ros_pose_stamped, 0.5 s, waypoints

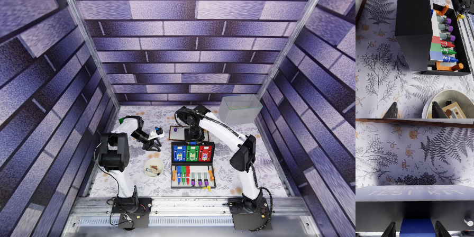R 281 -20 179, 2 -1 -100, -1 -100 1, 43. L 275 176 125, -21 -74 -64, -96 2 29, 39. Camera -143 68 886, 65 0 -76, 0 -100 0
right_pose: {position: {x: 0.2813, y: -0.0200, z: 0.1793}, orientation: {x: 1.000, y: -0.003, z: 0.012, w: 0.005}}
right_gripper: {position: 0.0427}
left_pose: {position: {x: 0.2752, y: 0.1764, z: 0.1251}, orientation: {x: 0.674, y: -0.604, z: 0.187, w: 0.380}}
left_gripper: {position: 0.0393}

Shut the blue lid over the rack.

right_pose: {position: {x: 0.2845, y: -0.0192, z: 0.1780}, orientation: {x: 1.000, y: -0.002, z: 0.013, w: 0.001}}
right_gripper: {position: 0.0371}
left_pose: {position: {x: 0.2750, y: 0.1766, z: 0.1249}, orientation: {x: 0.674, y: -0.605, z: 0.187, w: 0.380}}
left_gripper: {position: 0.0402}
